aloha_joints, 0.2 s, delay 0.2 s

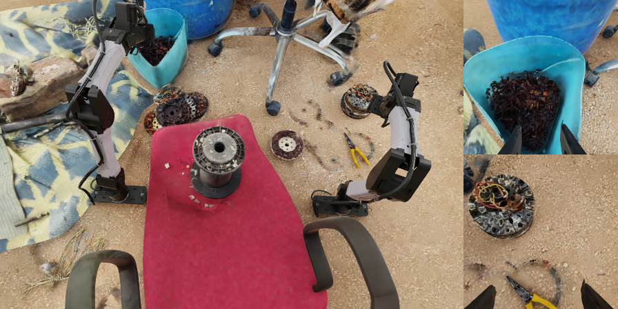R joints -19 76 64 -43 9 4, 321 -557 199, 50 -33 -80, -45 -89 9, 75. L joints -8 116 115 -34 -2 -3, 576 347 293, 83 -7 -55, -8 -100 1, 34. Camera -294 -22 1043, 43 2 -90, 5 -100 0
[-0.148, 2.019, 2.012, -0.590, -0.040, -0.051, 0.37, -0.328, 1.326, 1.115, -0.746, 0.164, 0.063, 0.81]

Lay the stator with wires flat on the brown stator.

[-0.148, 2.019, 2.012, -0.590, -0.040, -0.051, 0.37, -0.339, 1.340, 1.087, -0.779, 0.144, 0.075, 0.82]
